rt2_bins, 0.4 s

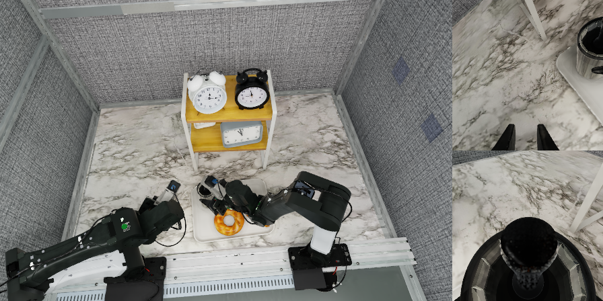R 230 56 76, 49 75 -44, 84 -54 0, 63. L 167 186 176, 73 -6 -68, -42 -82 -38, 21. Camera -182 -6 997, 54 -2 -84, -6 -100 -2

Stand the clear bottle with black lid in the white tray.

0 128 128 128 127 129 128 22 128 128 128 128 128 128 196
